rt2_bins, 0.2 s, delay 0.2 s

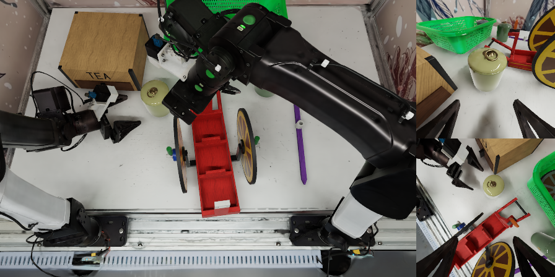R 268 43 223, 16 37 -92, 85 -53 -6, 87. L 316 221 54, 45 -81 -39, -87 -50 3, 86. Camera -1 0 700, 34 0 -94, 0 -100 0

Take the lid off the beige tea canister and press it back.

0 144 140 109 133 121 139 0 128 128 128 128 128 128 0
